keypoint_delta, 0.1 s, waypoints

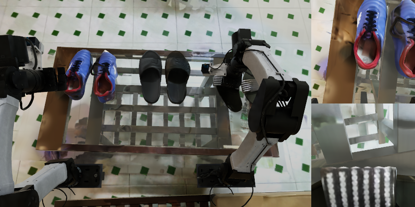R 297 805 371, 3 100 3, 19 -3 98, 52. L -319 623 287, -4 90 43, 100 0 9, 94. Camera 850, 1 95 32, 100 -1 0

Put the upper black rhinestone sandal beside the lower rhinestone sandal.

R500516502503498533488502454 L500500500504500501496500499
